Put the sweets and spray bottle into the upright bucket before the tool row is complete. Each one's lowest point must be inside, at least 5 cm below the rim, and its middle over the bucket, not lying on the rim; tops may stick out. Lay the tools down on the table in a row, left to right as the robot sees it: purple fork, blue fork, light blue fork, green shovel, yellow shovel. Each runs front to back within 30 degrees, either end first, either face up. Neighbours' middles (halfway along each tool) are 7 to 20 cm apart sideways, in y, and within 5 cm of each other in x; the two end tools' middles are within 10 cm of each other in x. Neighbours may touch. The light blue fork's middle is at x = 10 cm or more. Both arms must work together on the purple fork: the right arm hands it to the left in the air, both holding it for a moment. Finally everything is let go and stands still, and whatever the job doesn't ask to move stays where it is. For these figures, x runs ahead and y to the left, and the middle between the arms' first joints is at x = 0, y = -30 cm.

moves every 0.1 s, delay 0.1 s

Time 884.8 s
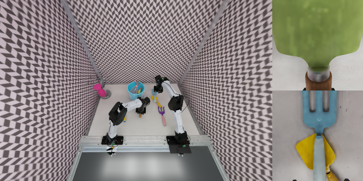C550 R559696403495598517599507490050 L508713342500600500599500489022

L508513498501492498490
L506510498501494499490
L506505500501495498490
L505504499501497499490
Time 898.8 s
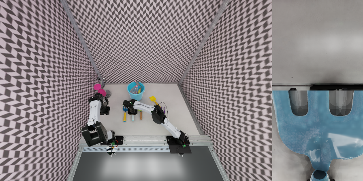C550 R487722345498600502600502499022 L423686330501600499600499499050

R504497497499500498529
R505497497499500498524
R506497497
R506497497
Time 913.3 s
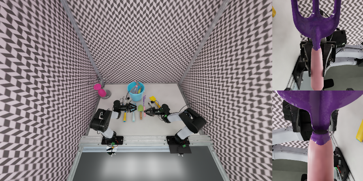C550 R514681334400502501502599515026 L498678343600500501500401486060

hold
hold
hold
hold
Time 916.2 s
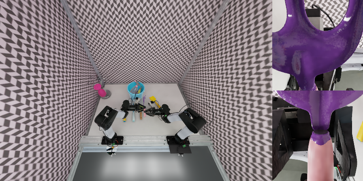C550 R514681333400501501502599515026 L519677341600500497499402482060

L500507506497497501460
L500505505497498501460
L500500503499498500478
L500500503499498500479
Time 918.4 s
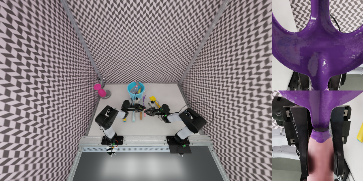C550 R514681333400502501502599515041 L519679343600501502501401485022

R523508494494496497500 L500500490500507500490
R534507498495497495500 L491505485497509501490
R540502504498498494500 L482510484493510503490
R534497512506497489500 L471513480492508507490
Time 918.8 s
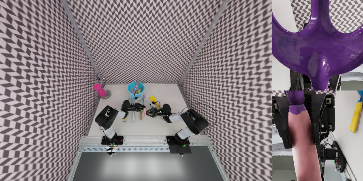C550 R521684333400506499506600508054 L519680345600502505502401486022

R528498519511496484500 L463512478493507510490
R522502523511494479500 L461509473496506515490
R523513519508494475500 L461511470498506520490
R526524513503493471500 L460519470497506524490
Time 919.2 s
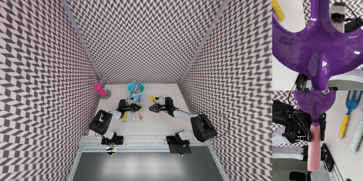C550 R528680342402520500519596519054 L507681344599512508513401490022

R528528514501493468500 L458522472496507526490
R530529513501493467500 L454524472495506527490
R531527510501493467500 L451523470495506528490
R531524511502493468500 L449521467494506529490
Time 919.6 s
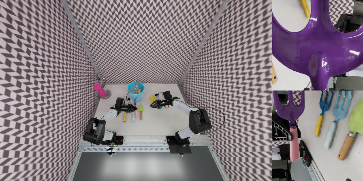C550 R534684350411546496544587524054 L496686343593535510536407490022

R531520515503493469500 L451519464493506528490
R531518519504494469500 L454517466493506527490
R532518521503494469500 L456515469493506525490
R533517522503495469496 L457511477494505524490
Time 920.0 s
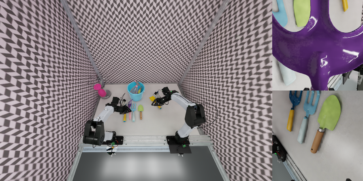C550 R541688356429570493565569531054 L480693339577563509563423492022

R532517523503495469500 L458509483495503523490
R532516523503495469500 L458510487494503524490
R532515523503495470500 L457512489493502524490
R524512515502496478500 L471508489493502516490
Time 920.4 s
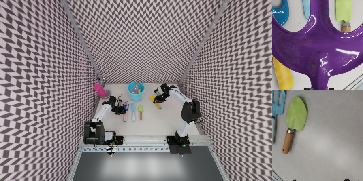C550 R549691364451587493580547537051 L466697339557581509582443493022

R523512515502496478500 L470508490493501516490
R524511518502496476500 L468508492494501518490
R526510525504495473500 L461510497495500522490
R528512527504495471500 L459512500495499524490
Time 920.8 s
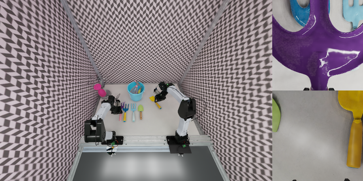C550 R554693370471596495586528542051 L455701340538592508593463496022

R527511522503496473500 L462517503496499524490
R524510519502497477500 L466520507497498524490
R519507511501498484500 L478514504498499516490
R514504506500499489500 L486517502498499512490
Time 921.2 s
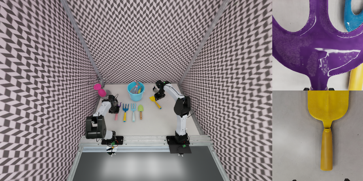C550 R559696378494600498588506547051 L443707344512599508599488498022

R510503503500500493500 L494520499497499509490
R507502503500500496500 L498521496495499506490
R505503503499500497500 L501521492494499502490
R504503503 L502518490495498500490
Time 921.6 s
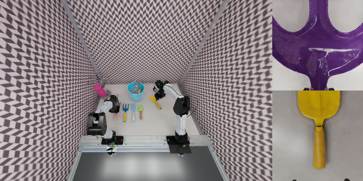C550 R561696378499600498588502547051 L440712347500600510600500498022

R504503502 L505517488495499498490
R503503501 L506515487494499497490
R502501500 L507514486493500497490
L507513485493500497490
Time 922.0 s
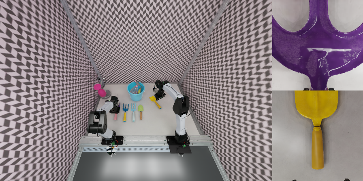C550 R561697379501600498588500547051 L439716348498600510600502499022

L507513483493500496490
L506511482493500496490
L506508482492500496490
L506506482492500496490
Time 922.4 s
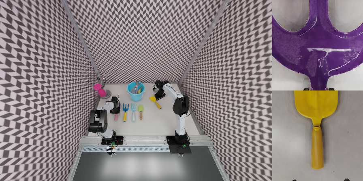C550 R561697378501600497588500548051 L439719347497600509600503499022

L506505483492500496490
L506504483493500496490
L506503483493500496530
L506503483493500496530
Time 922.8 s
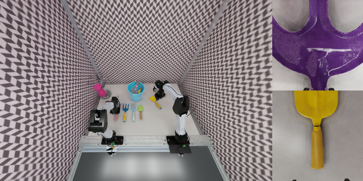C550 R561697378501600497588500548051 L439719347497600508600503499024

L506503483493500496524
L506503484493500496500
L505503486494500497500
L504501491496500497500
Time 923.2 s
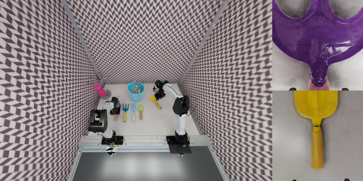C550 R561697378501600497588500548051 L440720345498600505600502499050

L503501495
L502500499
hold
hold
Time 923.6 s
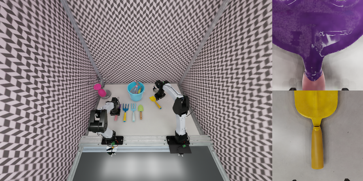C550 R561697378501600497588500548051 L441720343501600502600499499050

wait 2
R498514506503500501500 L499491496498500501500
R497527513506500502500 L499481490496500501500
R497527510505500502500 L499481492497500501500
R498531508504500501500 L499471496499500501500
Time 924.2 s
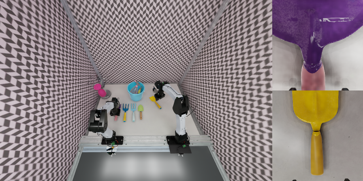C550 R561701379501600499588500548051 L441719340501600498600499499050

R498535506504500501500 L499463498
R499537503 L499461499501500500500
R500535500501500500500 L497456498
R500528501501500500500 L496455496
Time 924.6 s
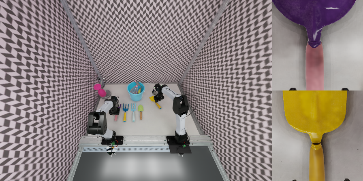C550 R561711379500600500588500548051 L441710340501600497600499499050

R500525501 L495456495
R501518499 L496467495
R501515498499500500500 L496472497501501500500
R501513498 L496475500503502500500
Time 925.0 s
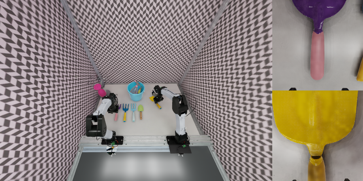C550 R561717380500600500588500548051 L440700340501600497600499501050

R501513497 L495474505505502500500
R502513496 L496475506506502501500
R502512495 L496478506506502501500
R502511495 L497480505506502501500
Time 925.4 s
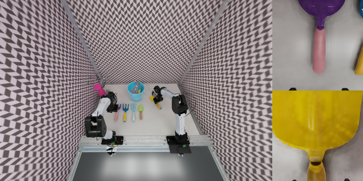C550 R561719380500600500588500548051 L439695340501600498600499501050

R502512495 L497484504505502501500
R503514494498500499500 L497486503505502501500
R503516493497500499500 L497488503504502501500
R503514494 L497488504504502501500
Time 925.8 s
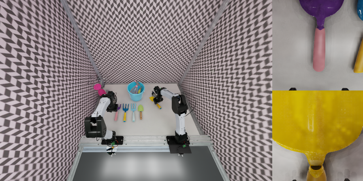C550 R561721380500600500588500548051 L439694341501600498600499501050

R503511493 L497489504504502501500
R503507493 L497489504505502501500
R503507493498500499460 L498491503504501500500
R503507493498500499460 L498494502
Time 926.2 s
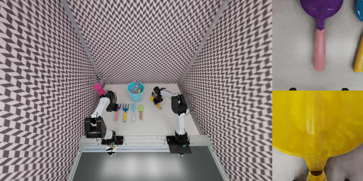C550 R561722380501600499588500548041 L439692341501600500600499500050

R502507493498500499469 L499497502
R503507494498500499479
R503507494498500499479
R503507493498500499479
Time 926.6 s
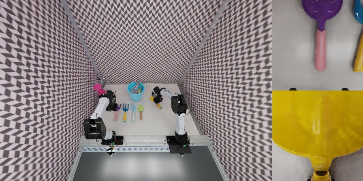C550 R561722380500600499588500548022 L438691341501600502600499499050

R503507493
R503507493
R503507493
R503507493
R503507493
R503507493
R503507493
R503507493
R504497489496500499490
R505487485494500498490
R500473482495503498490
R495460477495505498490
R482451470498511499490
R469443467503516500490
R462449468506519502490
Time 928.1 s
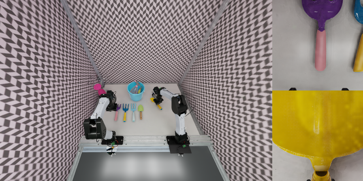C550 R559717373503600493590500543022 L438691342501600502600499499050

R463460467506520503490
R469475468504521502490
R472490469502522502490
R470498470503522503490
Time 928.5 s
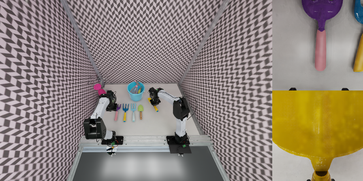C550 R547708363502600497595499530022 L438691342501600502600499499050

R469500472504521504490
R469503476505520505490
R472504483506519505490
R476505487506517505490
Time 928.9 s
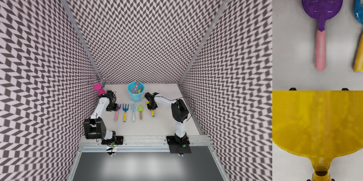C550 R539714352504600495599497515022 L438691342501600502600499499050

R482500493506513505490
R486499497505510505490
R490500499504508505490
R492500499504506504490
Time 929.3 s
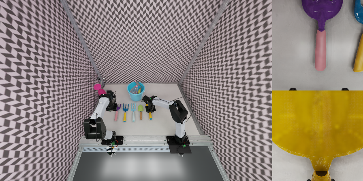C550 R535718348503600497600498504022 L438691342501600502600499499050

R493500498503504503490
R492497499503503503490
R493498500502502503490
R496500499501502502490
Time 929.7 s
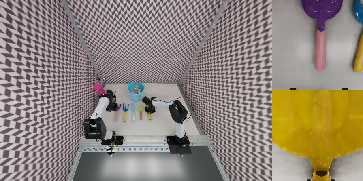C550 R534720348502600498600498501022 L438691342501600502600499499050

R498502498
R498502498
R498501497
R498499498500501501490
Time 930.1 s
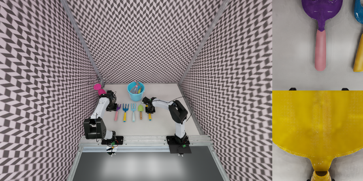C550 R534722347501600498600499500022 L438691342501600502600499499050

R498498498500501501529
R498498498500501500529
R498498498500501500524
R498498498
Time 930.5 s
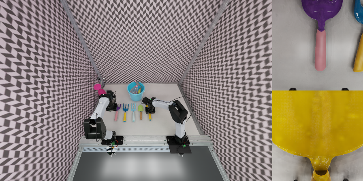C550 R534722347501600498600499500049 L438691342501600502600499499050

R498498498
R498498498
R499498498
R499498499
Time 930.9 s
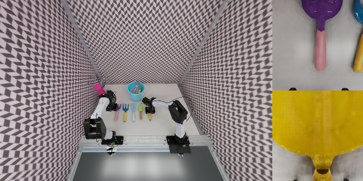C550 R534722347501600498600499499049 L438691342501600502600499499050

R500498499
R500498500
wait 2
R499498500
R499498501
R499498501
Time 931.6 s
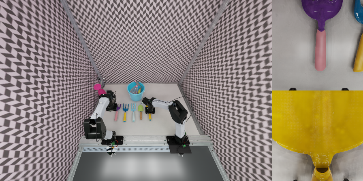C550 R534722346502600498600498499049 L438691342501600502600499499050

R499498501
R499498501
R499498501
R499498501
R499498501
R499498501
R499498501
R499498501
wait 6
R503489497499500500500
R506480494497500498500
R508467494497500498500
R510460495497500498500
R521457494497500498500
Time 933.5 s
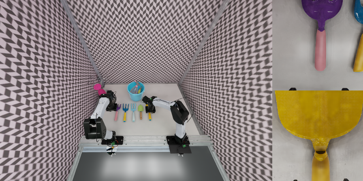C550 R534715346501600498600499499049 L438691342501600502600499499050

R531457493497500498500
R546461492497500497500
R555463494497500498500
R552470496498499498500
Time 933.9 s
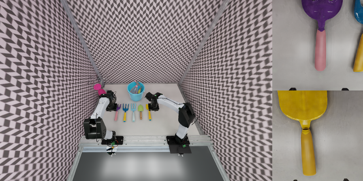C550 R542699346500600499600500498049 L438691342501600502600499499050

R546478497499498499500
R528492496498497498500
R516502495497497497500
R508509495496497497500
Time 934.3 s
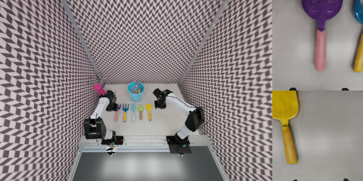C550 R554689346498600502600502497049 L438691342501600502600499499050

R506510496496498497500
R505510497496499497500
R505510497497499498500
R504510498497500498500
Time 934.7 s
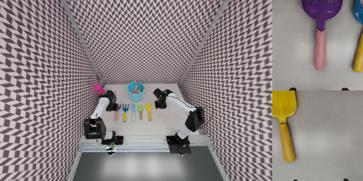C550 R554689346499600501600501499049 L438691342501600502600499499050

R503509499497500498500
R501505502
R501504502
R500502502
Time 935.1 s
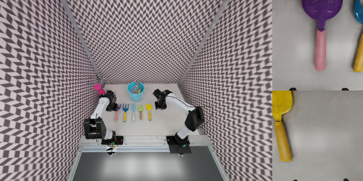C550 R555691345500600498600499500049 L438691342501600502600499499050

R500500501
hold
hold
hold
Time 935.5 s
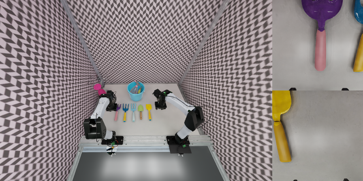C550 R555692345501600497600499499049 L438691342501600502600499499050

hold
hold
hold
hold
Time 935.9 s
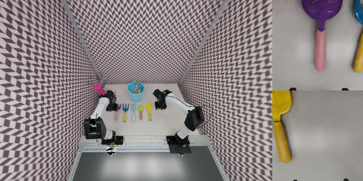C550 R555692345501600497600499499049 L438691342501600502600499499050

hold
hold
hold
hold
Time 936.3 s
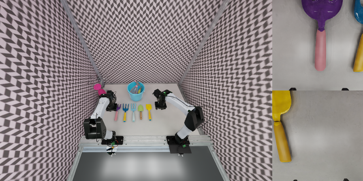C550 R555692345501600497600499499049 L438691342501600502600499499050

done
